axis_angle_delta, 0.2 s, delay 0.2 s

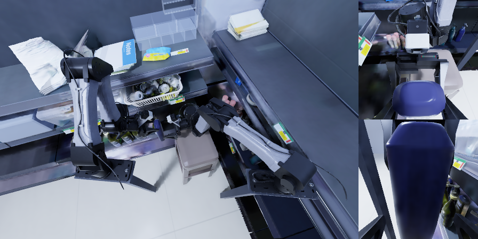R 266 153 338, -32 95 -6, 95 32 2, 92. L 254 183 407, 28 -86 -43, -95 -31 1, 54. Camera -84 -1 1078, 49 8 -87, 8 -100 -5

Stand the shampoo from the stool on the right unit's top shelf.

right position: -0.9 1.4 -1.2; rotation: -0.62 0.72 -0.32 2.2
left position: -0.2 -0.1 0.2; rotation: -0.88 0.09 -0.46 1.3; gripper: 1.4
